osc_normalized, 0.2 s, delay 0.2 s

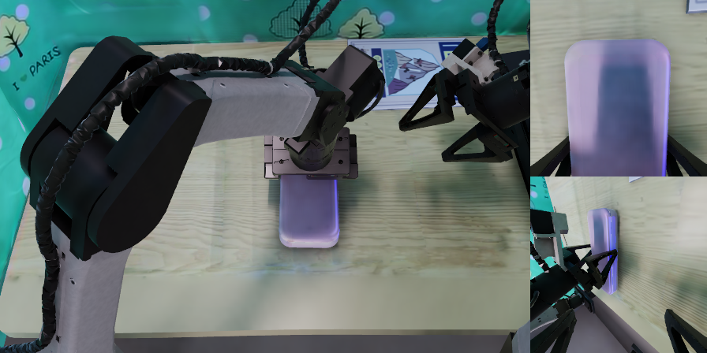R 326 -174 112, 0 71 -71, -1 -71 -71, 92. L 343 -22 22, 34 0 -94, 0 -100 0, 81. Camera -109 -3 690, 55 6 -84, 3 -100 -4

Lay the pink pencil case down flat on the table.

[0.000, 0.000, 0.000, 0.000, 0.000, 0.000, -1.00, -0.013, 0.009, -0.004, 0.007, 0.018, 0.001, -1.00]
